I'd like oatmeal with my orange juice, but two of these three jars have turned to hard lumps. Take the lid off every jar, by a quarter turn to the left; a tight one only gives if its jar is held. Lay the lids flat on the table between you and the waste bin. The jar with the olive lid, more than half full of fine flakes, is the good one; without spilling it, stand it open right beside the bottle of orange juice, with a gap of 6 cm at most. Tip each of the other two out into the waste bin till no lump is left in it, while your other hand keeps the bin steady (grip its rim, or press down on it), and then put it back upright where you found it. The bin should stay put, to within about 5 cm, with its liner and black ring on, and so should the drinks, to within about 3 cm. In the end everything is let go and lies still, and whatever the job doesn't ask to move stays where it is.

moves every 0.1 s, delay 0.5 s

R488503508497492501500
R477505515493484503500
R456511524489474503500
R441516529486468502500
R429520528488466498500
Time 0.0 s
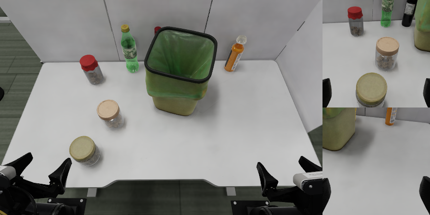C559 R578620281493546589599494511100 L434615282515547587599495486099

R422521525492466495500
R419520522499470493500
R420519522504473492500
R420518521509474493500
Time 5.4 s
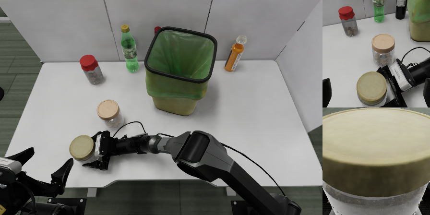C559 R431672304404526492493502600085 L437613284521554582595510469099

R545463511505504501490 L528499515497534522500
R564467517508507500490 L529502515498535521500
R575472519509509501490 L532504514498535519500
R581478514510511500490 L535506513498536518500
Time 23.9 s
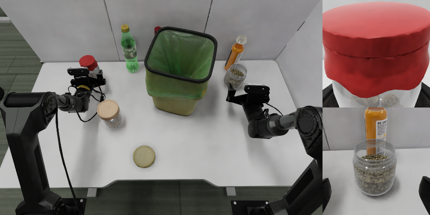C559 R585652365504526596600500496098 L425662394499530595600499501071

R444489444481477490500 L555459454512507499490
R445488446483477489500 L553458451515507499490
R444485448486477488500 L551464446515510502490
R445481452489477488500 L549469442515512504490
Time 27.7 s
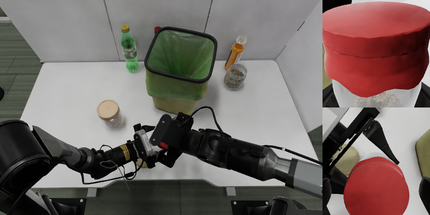C559 R505636305456580542546480587099 L506651309582532548534539415071

hold
hold
R501501500500499500460
R501501500499499500460
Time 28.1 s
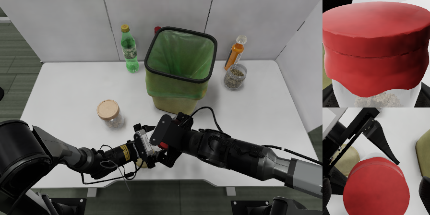C559 R506637305456580542546480587099 L506651309582532548534539415071

R501501499499499500460
R500500499499500500460
R500500499500500500460
R500500499500500500460
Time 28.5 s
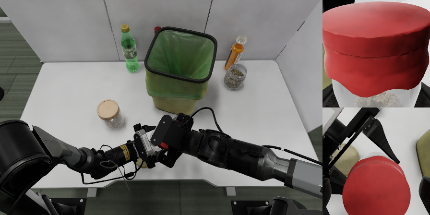C559 R506637305456580542546480587084 L506651309582532548534539415071

R500500498503488496490
R500500498506475491490
R500500498510458485490
R500499498513448481490
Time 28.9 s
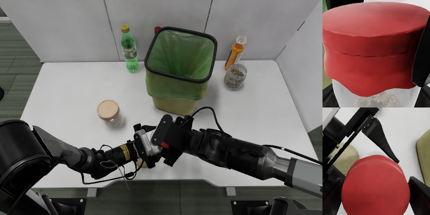C559 R506638306456580541545480587071 L506651310582532548535539415071

R500500497515441478490
R500500497515439477490
R500500497515439478490
R501499498514441479490
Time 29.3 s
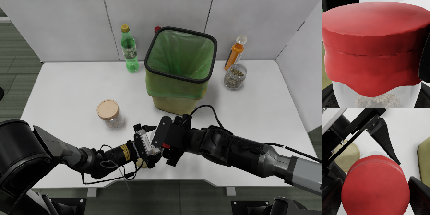C559 R506638306453581536525474593071 L506651310582533548535539415071

R501499498513447481490
R501499499511453483490
R502490496507470489490
R504481493503485494490
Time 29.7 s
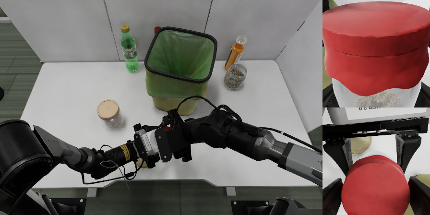C559 R505638305457588518455461581071 L506651310581533548535539415071

R507472490501495498490
R508466489
R508466489
R506469491
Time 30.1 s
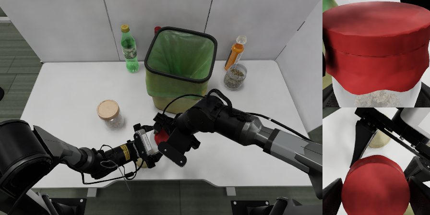C559 R505638304466594508415466541071 L505651310581532548535538415071

R504479494
R502486496
R501490497
R501491498
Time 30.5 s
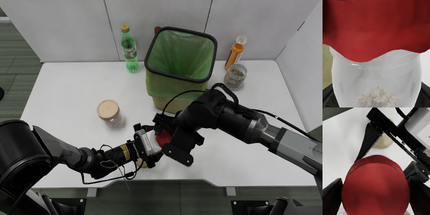C559 R507630301468595507413468537071 L506651310582532548534540415071

R501491498
R501491498
R500493499
R500496499
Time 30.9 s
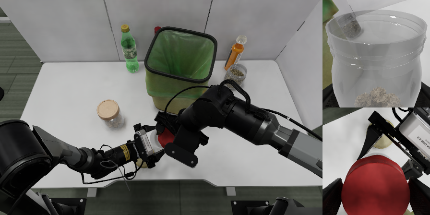C559 R508627300468595507413468537071 L506651310582532548534540415071

hold
hold
hold
hold
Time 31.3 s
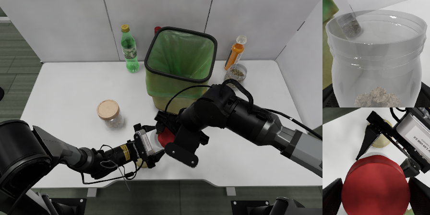C559 R508626300467594508413467537071 L506651310582532548534540415071

R504496495498507502490 L491493496494495495490
R509491491495514504490 L483486493489490491490
R515490484490524506490 L471480489482484485490
R520492480486531506490 L462477489478479481490
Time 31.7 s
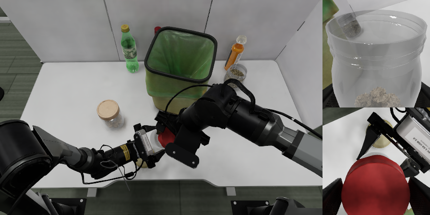C559 R508625300468594508413467537071 L506651310582532548534539415071

R519505485483535506490 L471462502483481478490
R517516492481537505490 L483448516491485477490
R516538506482538502490 L499437529503492482490
R514553518483538501490 L509433537511497487490
R517565524484539499490 L514431541517499493490
